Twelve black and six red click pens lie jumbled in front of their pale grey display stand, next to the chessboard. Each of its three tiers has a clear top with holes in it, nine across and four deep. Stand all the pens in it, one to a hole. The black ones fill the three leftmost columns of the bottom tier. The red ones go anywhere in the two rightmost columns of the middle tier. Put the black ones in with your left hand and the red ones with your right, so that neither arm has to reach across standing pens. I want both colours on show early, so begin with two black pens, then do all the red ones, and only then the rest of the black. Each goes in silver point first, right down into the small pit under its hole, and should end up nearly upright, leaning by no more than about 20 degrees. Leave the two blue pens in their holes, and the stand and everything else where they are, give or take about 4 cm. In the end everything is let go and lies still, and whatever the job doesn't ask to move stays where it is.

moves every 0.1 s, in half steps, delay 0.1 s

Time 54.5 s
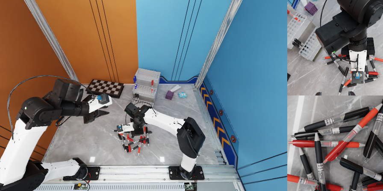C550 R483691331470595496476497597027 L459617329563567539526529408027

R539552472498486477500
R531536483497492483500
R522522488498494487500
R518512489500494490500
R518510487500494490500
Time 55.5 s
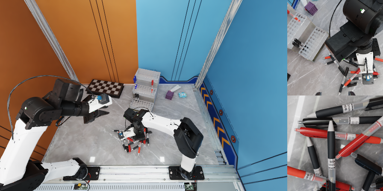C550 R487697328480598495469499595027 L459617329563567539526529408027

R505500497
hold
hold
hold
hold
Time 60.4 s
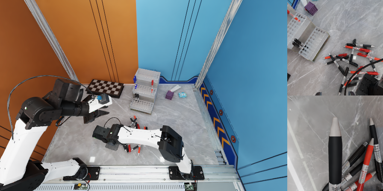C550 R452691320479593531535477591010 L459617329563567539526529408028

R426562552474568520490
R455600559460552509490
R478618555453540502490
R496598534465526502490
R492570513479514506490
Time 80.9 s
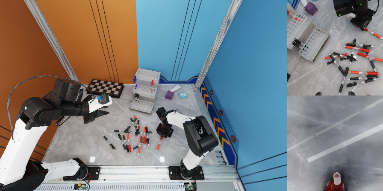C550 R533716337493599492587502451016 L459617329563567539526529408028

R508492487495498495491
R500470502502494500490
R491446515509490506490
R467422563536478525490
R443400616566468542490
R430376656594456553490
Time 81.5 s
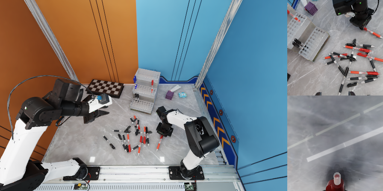C550 R532713340490599497590507456016 L459617329563567539526529408028

R427360676610448556490
R434338671622442547490
R443320655629440539490
R454300634631444527490
R462284623633448519490
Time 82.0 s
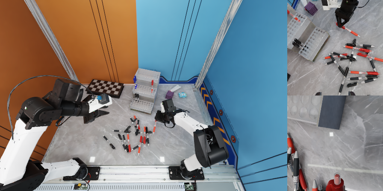C550 R522694367458579544588547500016 L459617329563567539526529408028

R470268617632454509490
R475260607633456503490
R484248595637460495490
R489234585641464492490
R502256569628474490490
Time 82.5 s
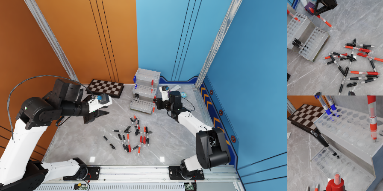C550 R519664387440537571580532550016 L459617329563567539526529408028

R515280553614482487490
R524332551587492491490
R527376553564498495490
R513430555539498499490
R502466557522498500490
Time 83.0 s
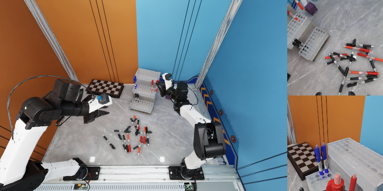C550 R523641402436504577577499564016 L459617329563567539526529408028

R494474544516496499490
R494468534516496501490
R497450516518498501490
R499438506520498501490
R500434500520498501490
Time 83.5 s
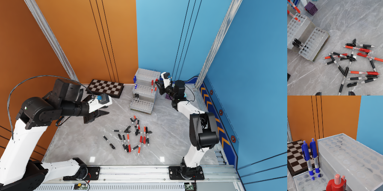C550 R522647410436506577577500564016 L459617329563567539526529408028

R502434500520498501490
R502436500520498501490
R502438498520498501490
R500446498518498501490
R501462496512498502490
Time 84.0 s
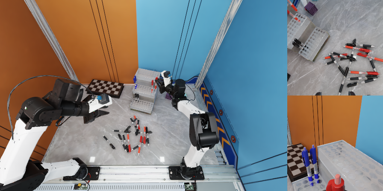C550 R522643410435502576576497565016 L459617329563567539526529408028

R503476496506500501490
R503484496
R503490496
R503490496
R503492496
R503494496
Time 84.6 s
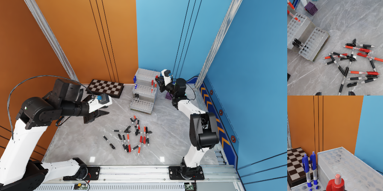C550 R522640410435499576576494565016 L459617329563567539526529408028

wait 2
R500506500
R500506502
R500506500
R500506500
R500506500
R500506500
R500504500
R500504500
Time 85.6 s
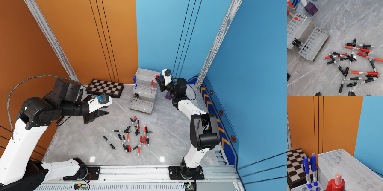C550 R522639410435498576576494565016 L459617329563567539526529408028

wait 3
R500508502
R500512502
R499526506502500502490
R501540508
R500554510
R500564514
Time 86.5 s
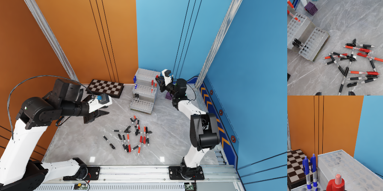C550 R522639409435496576576493565016 L459617329563567539526529408028

R500566514
R500558512
R501546508
R501540508
R501536508
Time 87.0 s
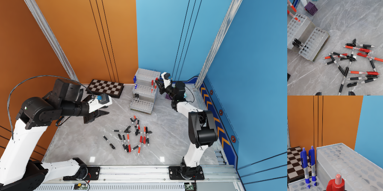C550 R522645410435496576576493565016 L459617329563567539526529408028

R501536508
R499536506
R499536506493500503490
R501536506493500503490
R499532506493500503490
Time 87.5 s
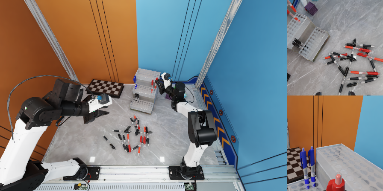C550 R522646411435495576576493564016 L459617329563567539526529408028

R499520504
hold
R500494500
R500496500
hold
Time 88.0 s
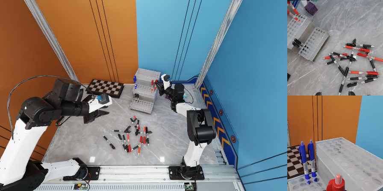C550 R522650411435496576576495565016 L459617329563567539526529408028

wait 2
R500502500
R500506500
R500516502
R499524504
R499534508496500497490
R498536512492502497490
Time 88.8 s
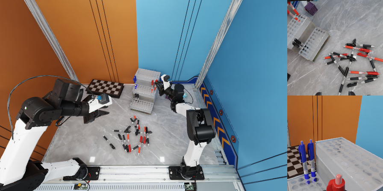C550 R522651412435496576576495565016 L459617329563567539526529408028

R498530514489500496490
R497524518485500495490
R496522522480500497490
R498522524478500496490
R497524520481500495490
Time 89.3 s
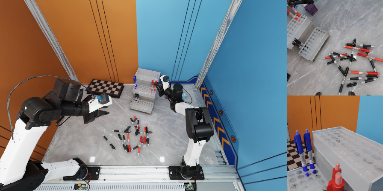C550 R522656414435503576576499565016 L459617329563567539526529408028

R497530516485500495490
R498526510489502496490
R499520508492502497490
R499510506
R499506506
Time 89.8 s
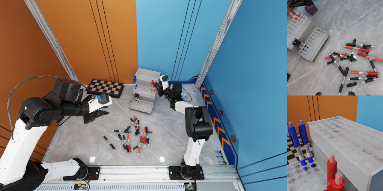C550 R522660415436509576576503564016 L459617329563567539526529408028

R499506504
R499506504
R499506506
R497506504
R497506504
R499504504
R501504504
R502504502
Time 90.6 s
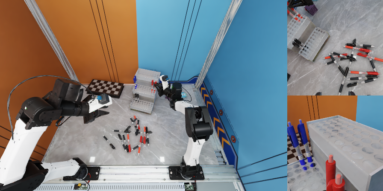C550 R522660416436510576577504564016 L459617329563567539526529408028

R500504502
R500504500
R502504500
R502504502
R502504500
hold
R502504500
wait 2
R502504500500500500514
R502504500500500500506
hold
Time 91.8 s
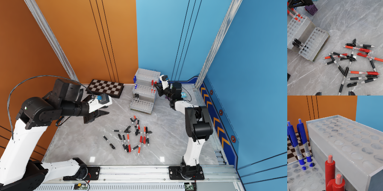C550 R522661416436510576577503564021 L459617329563567539526529408028

R496494497
R495486495
R497486495
R497486495
R501484492
R504482487
R517476471
R528470454502498502500
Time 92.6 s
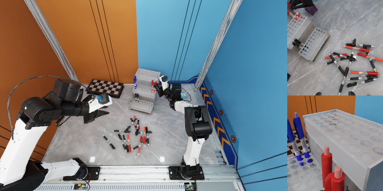C550 R522664416437513576577503563021 L459617329563567539526529408028

R516464434489496506506
R493464422478494508506
R448494404451492512500
R411530391429492512500
R389566381412492507500
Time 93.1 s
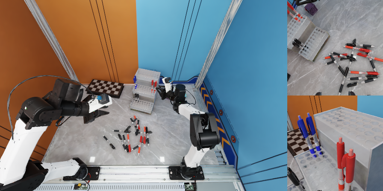C550 R523659404436519574576513563027 L459617329563567539526529408028

R395586378402498501500
R403598392398506491500
R404592408401510483500
R399582414409512474500
R400596412411514464500
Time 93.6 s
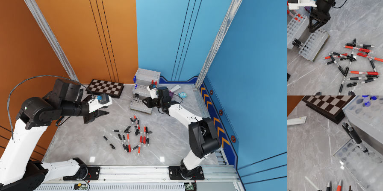C550 R498671384433554550574544552027 L459617329563567539526529408028

R415612390411516450500
R428610374416518443500
R450594357428518433500
R465582348438518424500
R486570343449516418500
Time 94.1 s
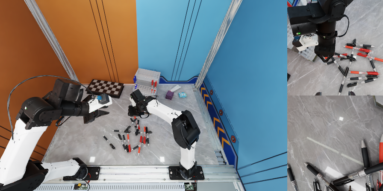C550 R475687363454587518587540530027 L459617329563567539526529408028

R505562343458514414500
R530562371471514424500
R543560402481512436500
R552552446490512454500
R543538477495510471500
